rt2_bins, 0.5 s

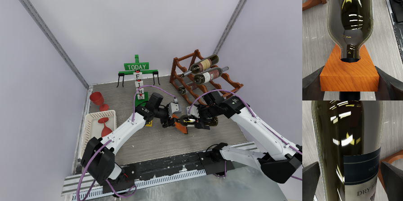R 199 -205 176, 16 41 -90, 98 -17 10, 87. L 220 -66 190, -14 -87 -47, -99 16 0, 62. Camera -27 107 824, 53 -8 -84, -17 -99 -1

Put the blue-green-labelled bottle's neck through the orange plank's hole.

0 127 128 128 128 129 128 56 128 128 128 128 128 128 140
